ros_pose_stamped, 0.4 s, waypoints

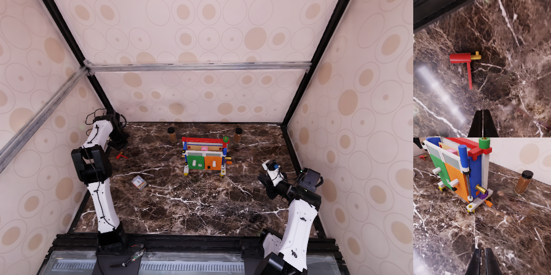R 233 -289 200, 68 54 -50, 62 -78 0, 5. L 467 417 89, 12 8 -99, 90 -43 7, 4. Camera -121 -72 885, 64 2 -77, 2 -100 -1
right_pose: {position: {x: 0.2325, y: -0.2890, z: 0.2003}, orientation: {x: -0.817, y: -0.285, z: -0.473, w: 0.165}}
right_gripper: {position: 0.0046}
left_pose: {position: {x: 0.4671, y: 0.4166, z: 0.0888}, orientation: {x: -0.843, y: -0.533, z: -0.072, w: 0.003}}
left_gripper: {position: 0.0041}

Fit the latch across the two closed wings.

right_gripper: {position: 0.0032}
left_pose: {position: {x: 0.4550, y: 0.4243, z: 0.0775}, orientation: {x: -0.835, y: -0.549, z: -0.020, w: 0.006}}
left_gripper: {position: 0.0032}
